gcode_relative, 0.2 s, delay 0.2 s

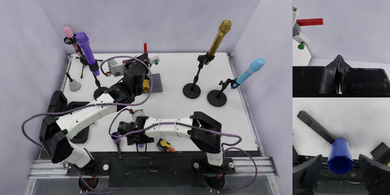R 123 49 56, 34 3 -94, 12 -99 1, 75. L 387 22 388, 100 2 -8, 8 0 100, 0. Camera -157 12 948, 51 1 -86, -1 -100 -1

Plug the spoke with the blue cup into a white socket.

T1 G91 G1 X-0.3 Y0.0 Z-0.3 A0.0 B0.0 C0.0 S75.3
